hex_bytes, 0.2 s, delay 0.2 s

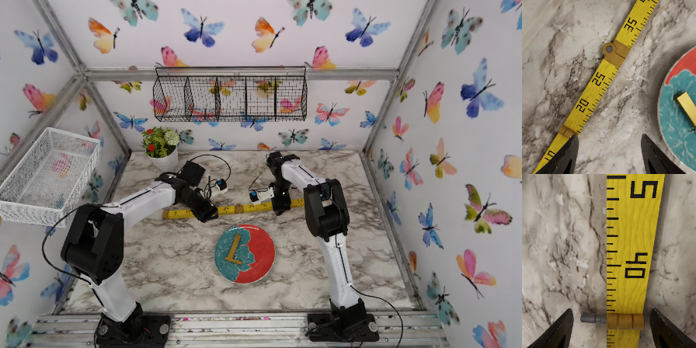R 64 865 543, -9 100 -4, -13 3 99, 71. L -180 797 481, 33 92 23, 61 -2 -79, 62. Camera 884, 0 77 63, 100 0 0

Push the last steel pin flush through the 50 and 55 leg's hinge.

8028077FE8008008003B780080080080080080053C
